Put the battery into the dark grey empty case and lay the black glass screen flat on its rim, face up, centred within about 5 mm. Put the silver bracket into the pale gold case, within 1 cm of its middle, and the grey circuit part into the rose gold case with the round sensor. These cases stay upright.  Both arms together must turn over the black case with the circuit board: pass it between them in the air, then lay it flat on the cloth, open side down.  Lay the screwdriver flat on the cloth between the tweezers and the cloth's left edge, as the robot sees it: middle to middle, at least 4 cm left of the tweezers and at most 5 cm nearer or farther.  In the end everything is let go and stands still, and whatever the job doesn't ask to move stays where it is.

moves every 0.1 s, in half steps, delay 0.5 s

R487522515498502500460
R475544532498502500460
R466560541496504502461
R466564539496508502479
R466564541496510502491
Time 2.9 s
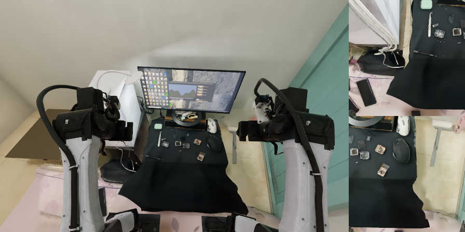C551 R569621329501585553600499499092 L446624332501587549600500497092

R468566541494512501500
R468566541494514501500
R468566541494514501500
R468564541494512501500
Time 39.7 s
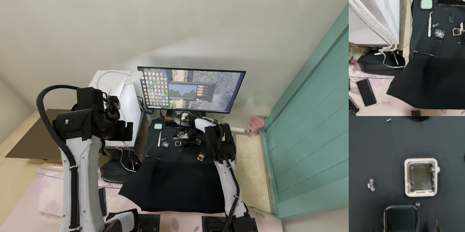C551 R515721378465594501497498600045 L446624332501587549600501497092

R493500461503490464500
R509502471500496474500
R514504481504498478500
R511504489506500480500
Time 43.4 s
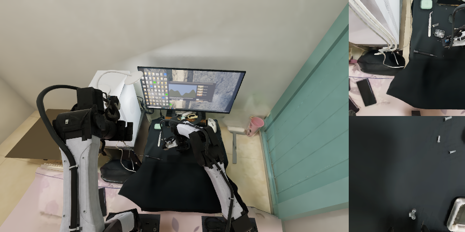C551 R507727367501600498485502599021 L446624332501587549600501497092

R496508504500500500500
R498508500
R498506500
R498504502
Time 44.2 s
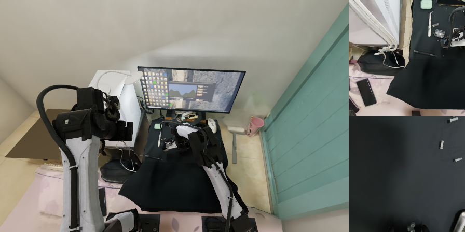C551 R507731367501600498485502599021 L446624332501587549600501497092

R498504502
R498504502
R498504500
R498504500
R498504500
R498504500498500500485
R498504498498500500485
R501504494498500500495
R501504492
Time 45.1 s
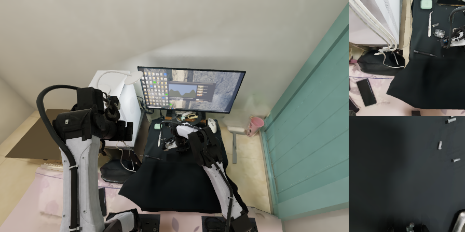C551 R507731367501600499485502599021 L446624332501587549600501497092

R501504490
R501504490
R496474504504500504507
R490446517509500507500
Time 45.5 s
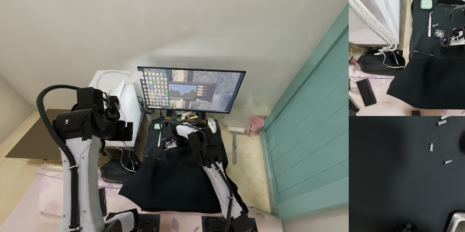C551 R506731368501600499485501599006 L446624332501587549600501497092

R486430523513500507500
R483414529517500510500
R486404525513500509500
R490398521509500507500
R506394541511498507500
R514388570517496510500
R513408577521494510500
R516436570521494510500
R516460550515496507500
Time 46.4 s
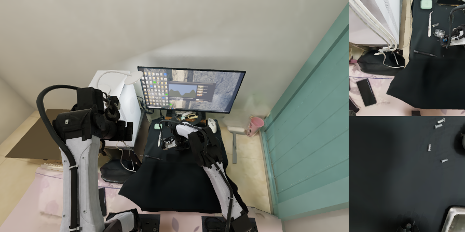C551 R506727367501600498485502599006 L446624332501587549600501497092

R510470541511496507500
R506474541513496507500
R509480539512496505500
R511488533510496505500
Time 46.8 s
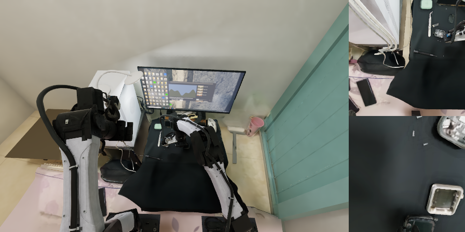C551 R507721371500600500484500599006 L446624332501587549600501497092

R513492531508496505500
R513488533510498505500
R509480531510498505500
R507474531510498505500
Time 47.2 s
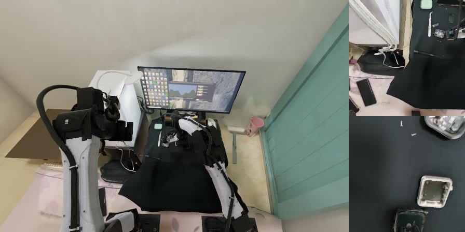C551 R508721374499600502482498598006 L446624332501587549600501497092

R505474529508498505500
R505474529508500505500
R506474527508500505500
R506476521506500505500
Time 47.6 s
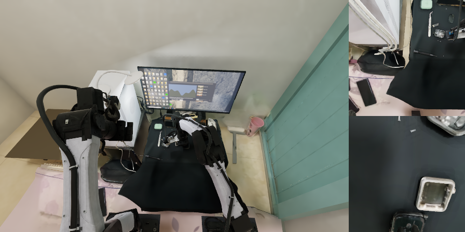C551 R509723375499600502482498598006 L446624332501587549600501497092

R503480512
R497482510
R495484506
R495486506
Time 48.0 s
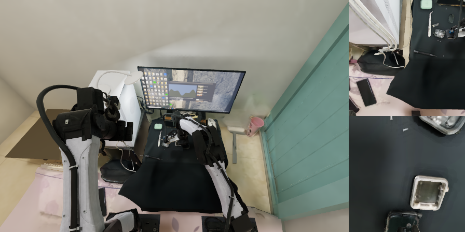C551 R509723376499600503481496598006 L446624332501587549600501497092

R496488504
R498488504
R498488504
R498488504
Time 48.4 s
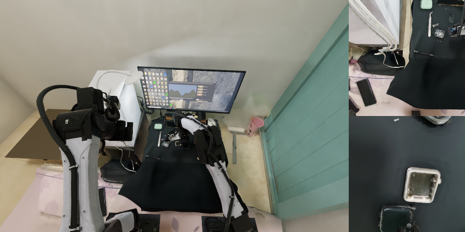C551 R511722378498600504481495598006 L446624332501587549600501497092

R498488504
R498488504
R498490504
R498492502
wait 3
R500504498
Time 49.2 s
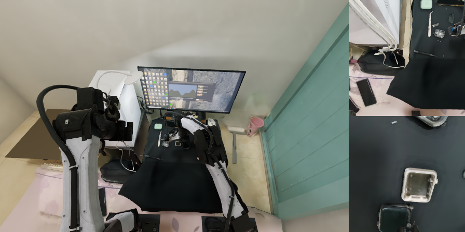C551 R510721379497600505481494598006 L446624332501587549600501497092

hold
hold
hold
R483506507502500500500
